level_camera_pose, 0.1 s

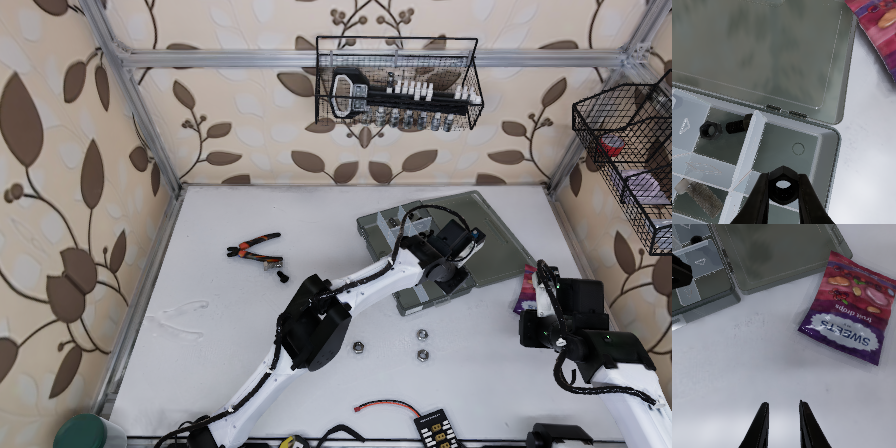R 384 755 353, 4 82 57, 100 0 -7, 20. L 263 808 503, 47 81 35, 58 2 -81, 20. Camera 881, -1 78 63, 100 1 0
R596689338504582557600500493020 L566702376547581535558502419020

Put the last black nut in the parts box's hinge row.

L568698377550578537558501419000
